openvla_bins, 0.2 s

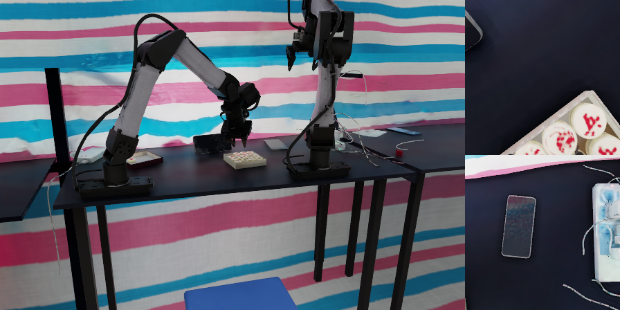R 259 -328 1271, -11 70 71, 97 -7 22, 92. L 25 -40 1235, 15 67 73, 97 5 -24, 32. Camera 377, 0 -96 -29

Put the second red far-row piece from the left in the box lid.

128 128 128 128 128 128 255 127 131 129 127 128 130 88
